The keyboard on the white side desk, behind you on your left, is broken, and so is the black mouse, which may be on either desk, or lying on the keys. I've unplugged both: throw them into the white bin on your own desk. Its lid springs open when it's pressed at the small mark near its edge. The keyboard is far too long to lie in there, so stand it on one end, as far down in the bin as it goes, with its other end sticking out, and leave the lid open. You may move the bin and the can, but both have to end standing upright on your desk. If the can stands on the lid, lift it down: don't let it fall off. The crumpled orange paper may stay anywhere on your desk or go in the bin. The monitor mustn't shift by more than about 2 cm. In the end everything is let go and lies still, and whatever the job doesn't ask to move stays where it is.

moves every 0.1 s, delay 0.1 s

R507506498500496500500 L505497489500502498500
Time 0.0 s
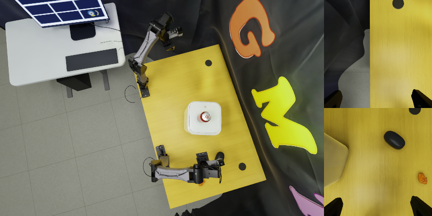C582 R571766202545588514526502403092 L519766404544589511527499404092

R515512495501492501500 L509495477500504497500
R528524491502484501500 L516489456500508494500
R539533488504477501500 L522479437501511490500
R546540488506471498500 L525471425501513485500
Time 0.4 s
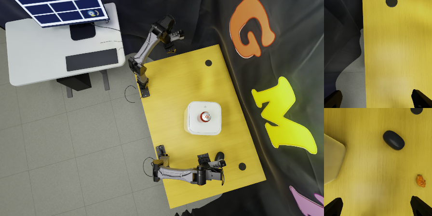C582 R575770198541590516532502405092 L522767397545589507521497402092

R549541490507466496500 L525469421500513483500
R549542491508464493500 L526472421498514482500
R548542491509463491500 L527474421496514482500
R546542491510464489500 L527474422495514482500
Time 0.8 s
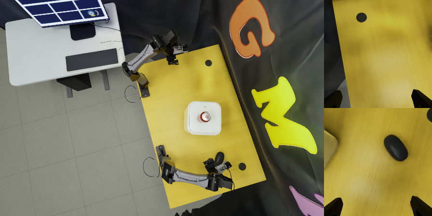C582 R589787192531590530555509417092 L530760371556583499502497400092

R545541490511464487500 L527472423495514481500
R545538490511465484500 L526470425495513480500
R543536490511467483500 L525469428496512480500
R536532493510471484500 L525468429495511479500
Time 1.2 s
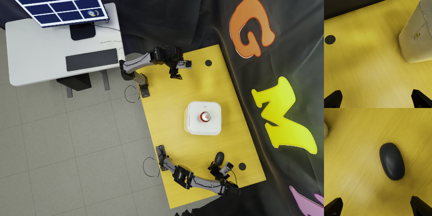C582 R602805186523585546578512439092 L537756342564574480478493403092

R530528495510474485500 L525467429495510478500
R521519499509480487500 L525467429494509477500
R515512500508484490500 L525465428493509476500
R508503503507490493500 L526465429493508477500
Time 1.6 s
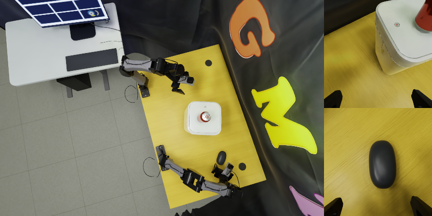C582 R612817182520581555591505459092 L542751316568563464458494409092

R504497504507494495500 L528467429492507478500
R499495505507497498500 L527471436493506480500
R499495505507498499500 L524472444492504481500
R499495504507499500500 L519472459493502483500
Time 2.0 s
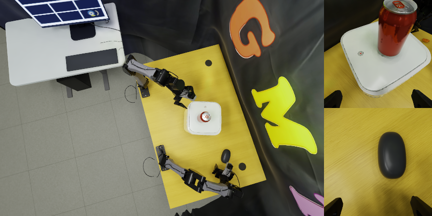C582 R614818182521579557594500466092 L546747292571551452445497416092

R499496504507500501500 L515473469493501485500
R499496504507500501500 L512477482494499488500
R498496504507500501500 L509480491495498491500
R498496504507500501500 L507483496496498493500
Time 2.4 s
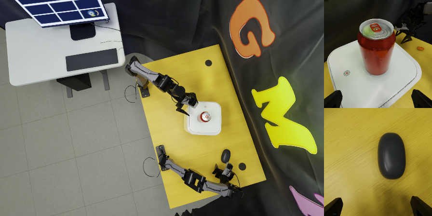C582 R614818182521579557594499466092 L549744283573543447442499419092

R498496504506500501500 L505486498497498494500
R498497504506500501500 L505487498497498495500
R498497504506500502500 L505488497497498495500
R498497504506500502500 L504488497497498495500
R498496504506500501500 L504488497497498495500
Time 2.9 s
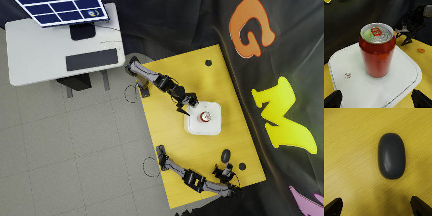C582 R614818182521579558594499466092 L550743283574542448442500418092

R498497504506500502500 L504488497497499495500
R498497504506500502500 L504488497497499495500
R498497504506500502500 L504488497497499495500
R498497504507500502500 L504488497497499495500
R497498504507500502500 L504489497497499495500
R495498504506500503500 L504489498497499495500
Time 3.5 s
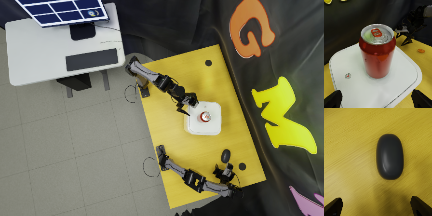C582 R615818182522579558594498466092 L550743283575541448443500418092

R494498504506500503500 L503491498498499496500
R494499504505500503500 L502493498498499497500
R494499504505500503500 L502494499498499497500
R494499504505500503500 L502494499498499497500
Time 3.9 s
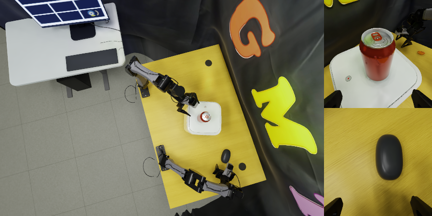C582 R615818182522578558594498467092 L550742282575540447443500418092

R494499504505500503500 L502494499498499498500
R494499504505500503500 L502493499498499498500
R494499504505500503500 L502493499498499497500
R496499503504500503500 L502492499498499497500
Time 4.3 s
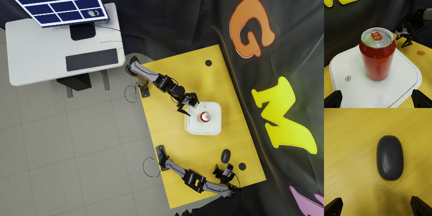C582 R614817182522577560594499466092 L550742282575540447443500418092

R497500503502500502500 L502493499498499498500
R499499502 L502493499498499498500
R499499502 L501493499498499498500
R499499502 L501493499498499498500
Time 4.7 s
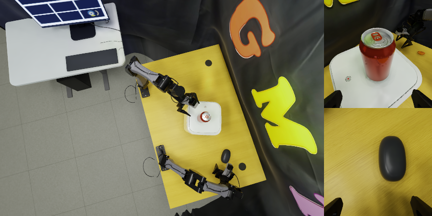C582 R614818183521576561594501466092 L550742282575540447443500418092

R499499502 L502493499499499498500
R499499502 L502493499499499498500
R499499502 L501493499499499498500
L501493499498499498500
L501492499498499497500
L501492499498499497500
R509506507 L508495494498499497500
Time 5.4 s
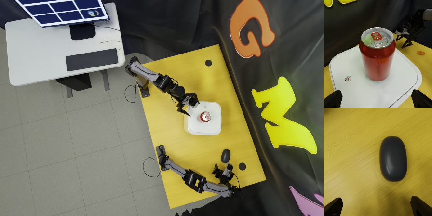C582 R613818183520576562594502466092 L550742282575540447443500418092

R517513514 L515497490498499498500
R526520520 L523500484499499498500
R533525526 L527499481498499497500
R530519520 L520489486497499495500
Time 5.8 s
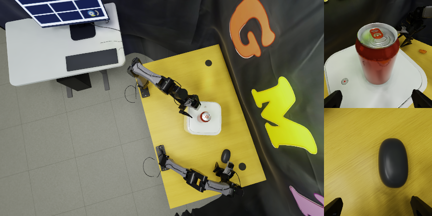C582 R616821187518576562594505467092 L555747279574543448443500418092

R528518516499502496500 L520482486496499493500
R527517513499503496500 L521477485495499492500
R524513509499503496500 L519477487495499492500
R521516510499502496500 L519483488496499494500
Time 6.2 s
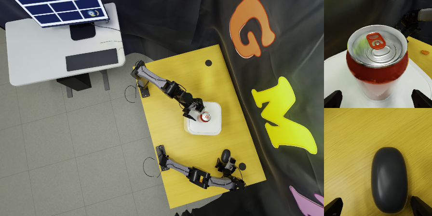C582 R621827192517576563594506467092 L560749275574543448442500418092

R517516510499501496500 L517484489496499495500
R516517509499501495500 L517482489496499494500
R513518508499501496500 L515482491496499494500
R510519508 L512483492496498494500
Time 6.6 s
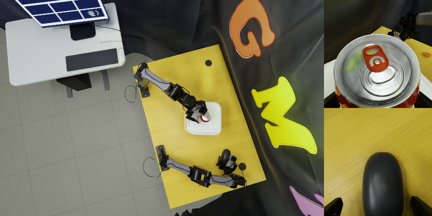C582 R625830195518576562594505467092 L565751272574543448442500418092

R507519508 L511481494496498494500
R506519508 L510480494496499494500
R506519507 L509480494496499495500
R505518507 L509481494496499495500
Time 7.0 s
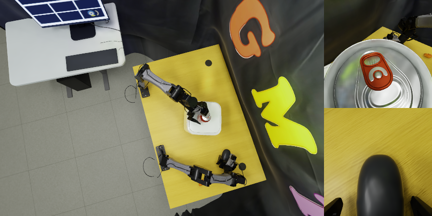C582 R627833196520576562594503466092 L567752270574543448443500418092

R505518507 L509483494497499495500
R504515506 L507483495497499495500
R504513505 L506483496497499495500
R503511503500501499494 L504482497496499495494
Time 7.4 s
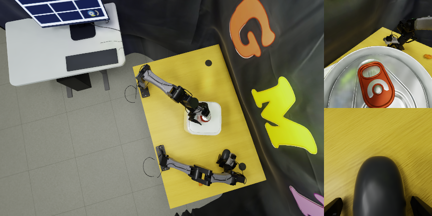C582 R627835198520576562594503466092 L569752269574543448443500418092

R502511503500501499494 L504481498496499495494
R502511503500500500488 L504481498496499495488
R502510503499500500488 L504482498497499495488
R502509503499500499488 L504482498497499495488
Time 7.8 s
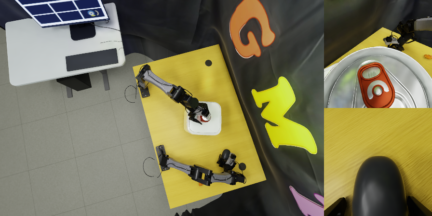C582 R627836198520576562594503466083 L569752269574542448443500418082

R502508503499500499488 L504482498497499495488
R502508503499500499488 L504482498497499495488
R502508503499500499488 L504482498497499495488
R502508503499500499488 L504483498497499495488
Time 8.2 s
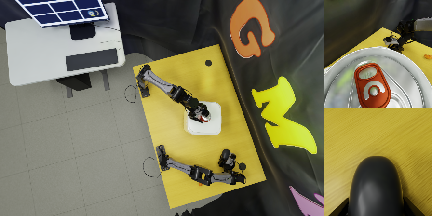C582 R627836198520576562594503466064 L569752269574542448443500418065

R502508503499500499494 L503483499497499496494
R502508503499500500494 L501484499497499496494
R501508502499500500494 L501484499497499496494
R501508502499500500504 L500484500497500496504
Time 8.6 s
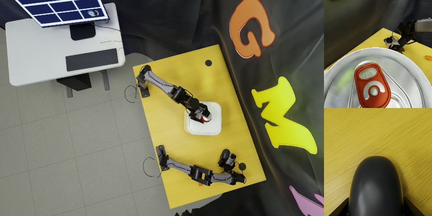C582 R628836198520576562594503466064 L570751269575542449443500418065

R501508502 L500484500497500496500
R501508502 L500484500497500496500
R500508502 L500484500497500496500
R500508502 L500484500497500496500
R500508502 L500484500497500496500
R500508502 L500484500497500496500
R500508502 L500485500497500496500
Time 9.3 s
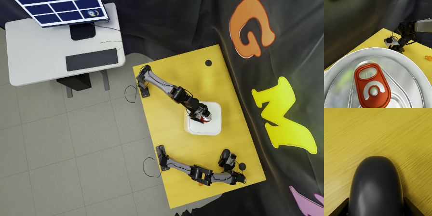C582 R628836198520576562594503466064 L570751269575541449443500418065

R500508502 L500488500497500497500
R500508502 L500490500498500497500
R500508502 L500490500498500497500
R499508501 L500490500498500497500
R499508501 L500490500498500497500
R499508501 L499490500498500497500
R499508501 L500491500498500497500
R499508501 L500491500498500498500
